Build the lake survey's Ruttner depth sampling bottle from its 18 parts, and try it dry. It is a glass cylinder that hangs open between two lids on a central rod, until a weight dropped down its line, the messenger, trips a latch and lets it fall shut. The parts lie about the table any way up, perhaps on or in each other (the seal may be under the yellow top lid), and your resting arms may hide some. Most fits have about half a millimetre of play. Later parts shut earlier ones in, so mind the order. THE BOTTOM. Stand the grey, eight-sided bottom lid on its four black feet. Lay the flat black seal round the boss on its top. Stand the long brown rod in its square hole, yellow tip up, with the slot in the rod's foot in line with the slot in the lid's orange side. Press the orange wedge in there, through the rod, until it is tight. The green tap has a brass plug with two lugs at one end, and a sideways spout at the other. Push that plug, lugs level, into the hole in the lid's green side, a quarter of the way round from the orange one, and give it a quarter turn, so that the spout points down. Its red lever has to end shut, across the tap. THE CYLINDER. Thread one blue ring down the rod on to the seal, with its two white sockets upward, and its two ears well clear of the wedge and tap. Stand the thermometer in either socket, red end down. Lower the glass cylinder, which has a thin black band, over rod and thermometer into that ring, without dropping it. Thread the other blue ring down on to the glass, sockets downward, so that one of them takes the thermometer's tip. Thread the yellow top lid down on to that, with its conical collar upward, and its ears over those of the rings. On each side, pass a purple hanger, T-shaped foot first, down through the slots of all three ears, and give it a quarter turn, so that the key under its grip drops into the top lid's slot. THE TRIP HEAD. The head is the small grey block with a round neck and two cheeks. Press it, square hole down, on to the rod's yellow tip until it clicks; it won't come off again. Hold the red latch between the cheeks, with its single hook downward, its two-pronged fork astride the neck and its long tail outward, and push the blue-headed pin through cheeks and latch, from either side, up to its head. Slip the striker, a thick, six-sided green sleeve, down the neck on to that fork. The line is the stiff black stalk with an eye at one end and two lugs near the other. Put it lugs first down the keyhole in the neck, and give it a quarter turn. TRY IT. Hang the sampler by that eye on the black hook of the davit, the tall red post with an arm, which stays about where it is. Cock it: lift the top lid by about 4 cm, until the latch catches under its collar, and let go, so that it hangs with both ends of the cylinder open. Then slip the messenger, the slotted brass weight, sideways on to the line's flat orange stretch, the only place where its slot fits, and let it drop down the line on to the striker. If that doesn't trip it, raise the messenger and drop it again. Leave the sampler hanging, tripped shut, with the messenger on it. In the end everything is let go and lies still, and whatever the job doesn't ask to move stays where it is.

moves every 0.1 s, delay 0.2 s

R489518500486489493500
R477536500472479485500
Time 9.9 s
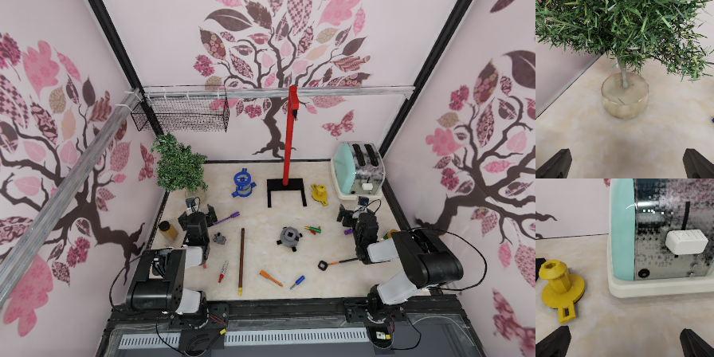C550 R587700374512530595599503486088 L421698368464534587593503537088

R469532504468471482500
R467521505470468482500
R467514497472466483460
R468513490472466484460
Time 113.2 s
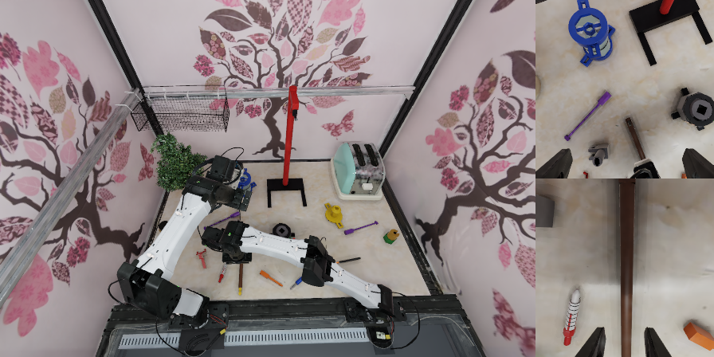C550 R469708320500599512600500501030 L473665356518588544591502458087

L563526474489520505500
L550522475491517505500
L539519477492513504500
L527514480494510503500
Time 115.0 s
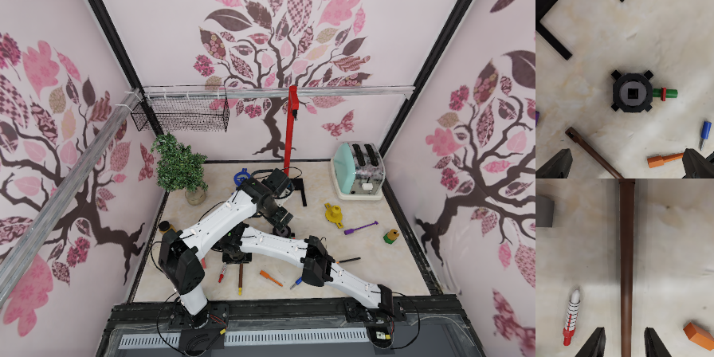C550 R469708320500599512600500501030 L502676345521595524572501430087

R496506502501500502500
R492513504501500504500
R492519505501500504500
R490515506502500505500
R491510505502500505500
R493509505501500505500
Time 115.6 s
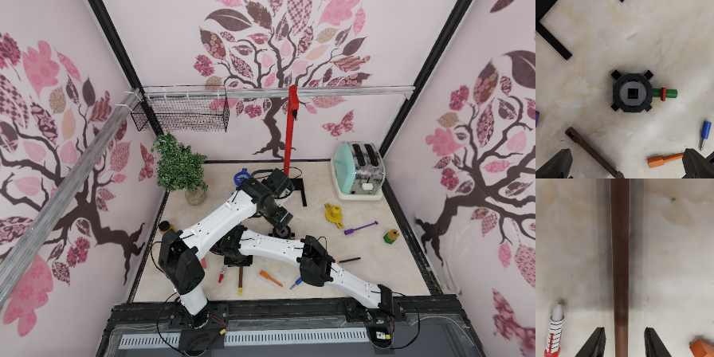C550 R470716320503599511600497501030 L502676345521595524572501430087

R496507504501500503500
R497503503
R497499503
R497499503
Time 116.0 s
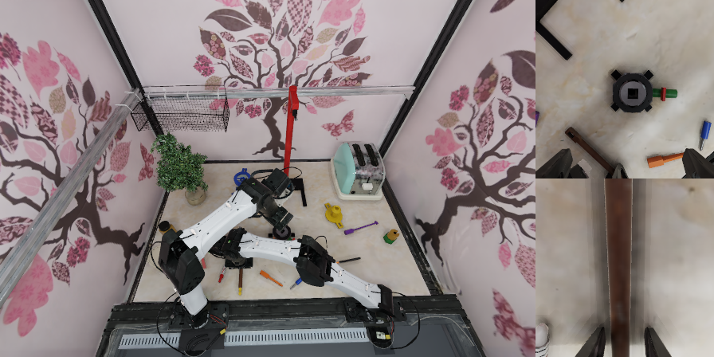C550 R470722320502599511600497501030 L502676345521595524572501431087

R496499503
R497499503
R497498503
R498499503
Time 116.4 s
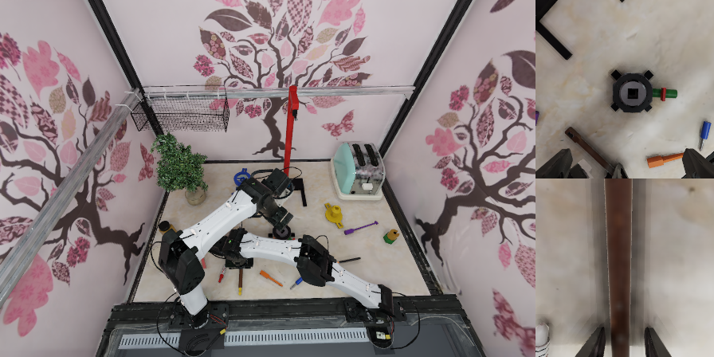C550 R470722320501599512600498501030 L502676345521595524572501431087

R498499503
R498498503
R497498504
R496497506
R496497506
R495497506
R496497506
R496497506
R496497506
R497497505
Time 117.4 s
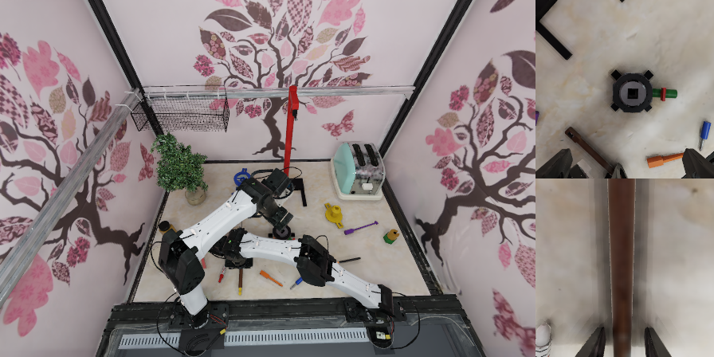C550 R470722320501599512600499502030 L502676345521595524572501431087

R498497504
R498497502
R498498500
hold
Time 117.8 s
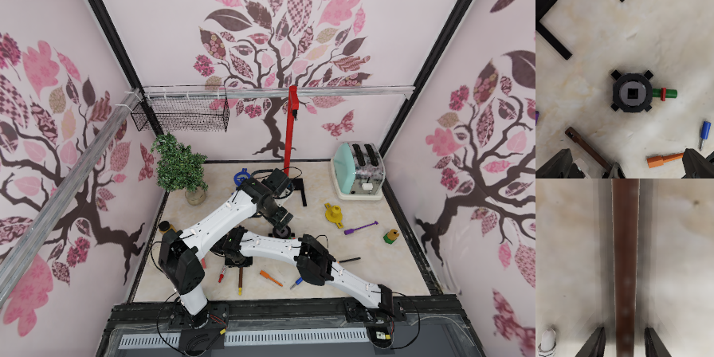C550 R469722321500599512600500501030 L502676345521595524572501431087

hold
hold
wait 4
R501500499499500499469
R501500499499500499469
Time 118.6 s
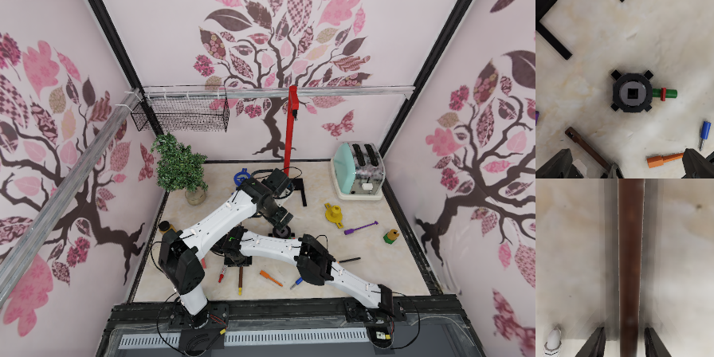C550 R468721322499599512600501501030 L502676345521595524572501431087

R501500499499500499487
R501500498499500499487
R501500499499500499487
hold
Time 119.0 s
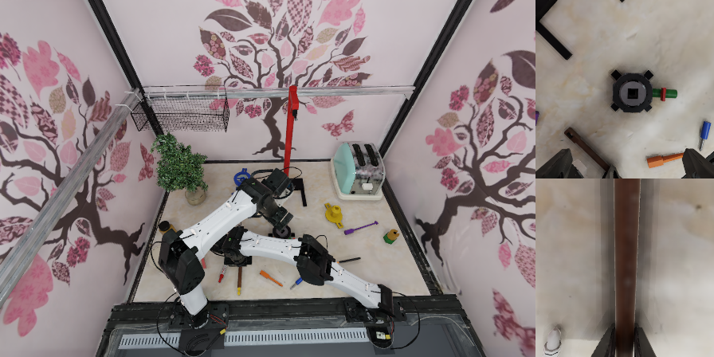C550 R468721322499599512600500501013 L502676345521595524572501431087

hold
hold
hold
hold
